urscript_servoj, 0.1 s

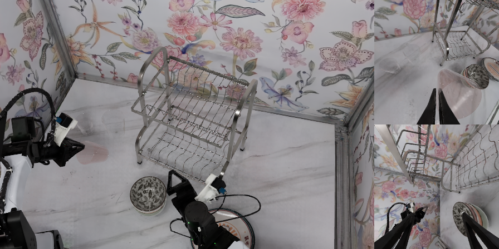R joints 60 62 30 22 25 78, 240 -28 233, 81 57 -16, 3 -31 -95, 88. L joints 24 68 56 -46 48 35, 299 304 212, 63 -52 -57, -51 -84 20, 5. Camera -251 -175 1204, 58 14 -80, 24 -97 0
servoj([1.0443, 1.0845, 0.5268, 0.3854, 0.4314, 1.3695]) # right
rq_move(15) # right
servoj([0.4135, 1.1894, 0.9726, -0.7949, 0.8296, 0.6145]) # left
rq_move(240) # left

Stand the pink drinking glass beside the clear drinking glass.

servoj([1.0483, 1.0430, 0.4946, 0.3137, 0.4570, 1.2629]) # right
rq_move(13) # right
servoj([0.3866, 1.3175, 1.0997, -0.9030, 0.6992, 0.6341]) # left
rq_move(253) # left
